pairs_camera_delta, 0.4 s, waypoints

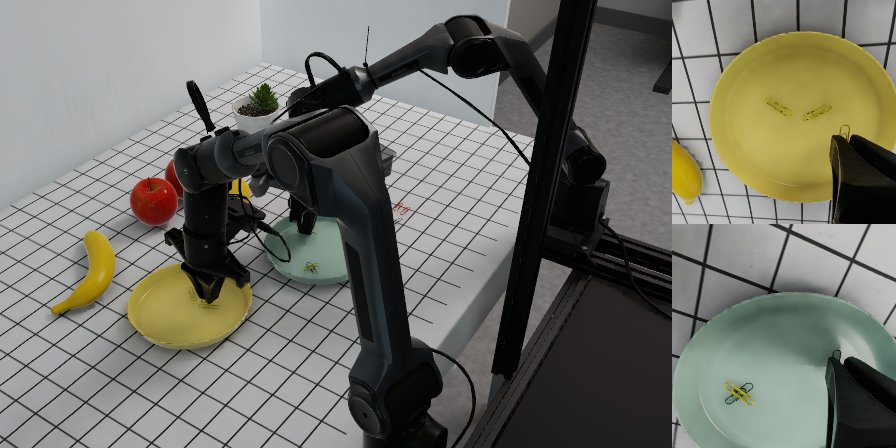R -52 6 1266, -7 80 60, 24 -57 79, 7. L -184 99 1086, -6 77 64, 80 42 -43, 7. Camera 776, 1 -81 -59

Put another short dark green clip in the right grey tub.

R: position x=+28 y=-117 z=+28 rotation rx=+2.5 ry=-10.7 rz=-1.4 grip=-7 | L: position x=+0 y=+0 z=+0 grip=-7
